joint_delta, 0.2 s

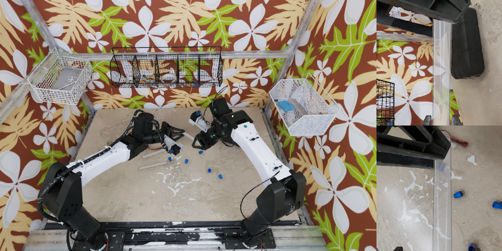R joints 21 90 92 -66 -25 -18, 318 -107 240, 21 54 -81, 73 -64 -24, 53. L joints -32 95 70 3 32 94, 369 -36 238, 37 -87 -33, -28 24 -93, 13. Camera -124 -64 874, 65 0 -76, -2 -100 -1

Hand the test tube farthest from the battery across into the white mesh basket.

R499501503495497499501 L499496501502501497487
